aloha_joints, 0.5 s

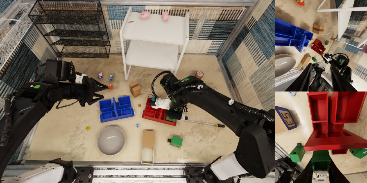R joints 30 96 71 -65 0 -41, 257 -160 100, -1 -1 -100, 95 -32 0, 34. L joints -11 73 66 -46 36 -62, 300 150 243, 37 -66 -65, 47 -47 75, 44. Camera -2 0 744, 52 1 -86, 0 -100 -1
[-0.186, 1.267, 1.152, -0.795, 0.622, -1.090, 0.47, 0.523, 1.671, 1.236, -1.133, 0.006, -0.724, 0.36]

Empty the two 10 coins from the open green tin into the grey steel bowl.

[-0.424, 1.262, 0.766, 0.169, 0.515, -1.958, 0.66, 0.555, 1.206, 1.099, -1.135, -0.043, 0.081, 0.24]
